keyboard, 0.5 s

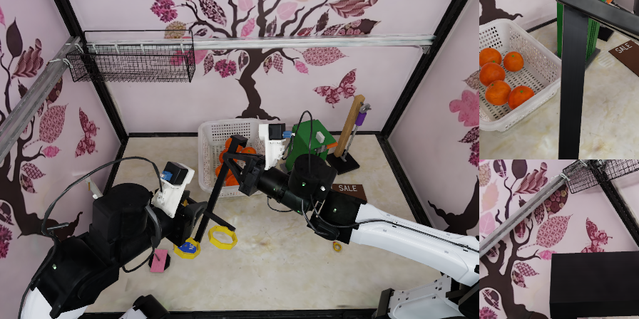R -24 451 393, -82 -5 57, 45 56 69, 8. L -99 492 310, 52 43 74, 82 1 -57, 45. Camera 873, 0 76 65, 100 1 0

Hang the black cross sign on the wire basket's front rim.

R> a1 r3 w3 k2 e1 j1 x8
